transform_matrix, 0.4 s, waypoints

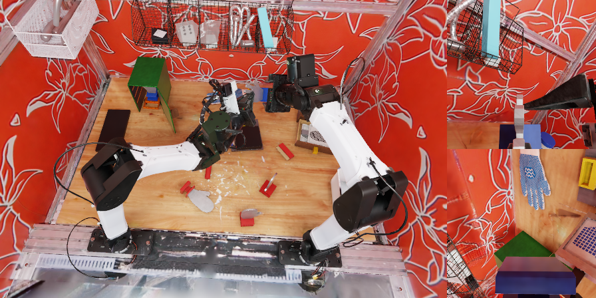R 434 -135 284, 66 37 -65, -70 0 -71, 64. L 396 -79 307, 89 -45 12, -45 -77 46, 5. Camera -118 -13 857, 50 1 -86, 6 -100 2
right matrix: 0.264 -0.702 0.661 0.434 -0.930 -0.004 0.367 -0.135 -0.255 -0.712 -0.654 0.284; gripper: 0.064
left matrix: 0.109 -0.450 0.887 0.396 0.463 -0.766 -0.446 -0.079 0.880 0.459 0.124 0.307; gripper: 0.005

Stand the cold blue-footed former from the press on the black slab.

right matrix: 0.251 -0.759 0.601 0.400 -0.936 -0.032 0.351 -0.150 -0.247 -0.651 -0.718 0.290; gripper: 0.065
left matrix: 0.098 -0.456 0.885 0.394 0.480 -0.757 -0.443 -0.079 0.872 0.468 0.145 0.311; gripper: 0.000
